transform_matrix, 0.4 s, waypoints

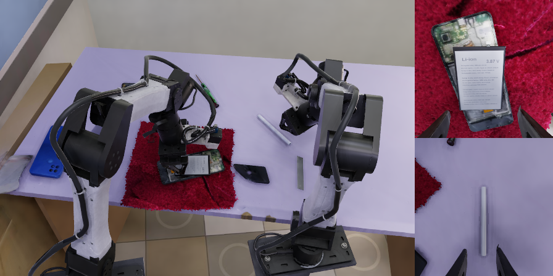R 330 -277 73, 48 27 -83, 47 -88 -2, 31. L 282 8 52, -5 -17 -98, -99 16 2, 73. Camera -392 58 997, 60 -11 -79, -17 -99 0
right matrix: 0.740 0.468 0.484 0.330 0.381 -0.884 0.272 -0.277 0.554 -0.017 -0.832 0.073; gripper: 0.031
left matrix: -0.156 -0.986 -0.049 0.282 -0.972 0.163 -0.171 0.008 0.177 0.021 -0.984 0.052; gripper: 0.073

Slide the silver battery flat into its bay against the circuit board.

right matrix: 0.740 0.468 0.483 0.330 0.381 -0.884 0.272 -0.277 0.554 -0.017 -0.832 0.073; gripper: 0.030
left matrix: -0.156 -0.987 -0.045 0.283 -0.968 0.162 -0.190 0.005 0.194 0.014 -0.981 0.048
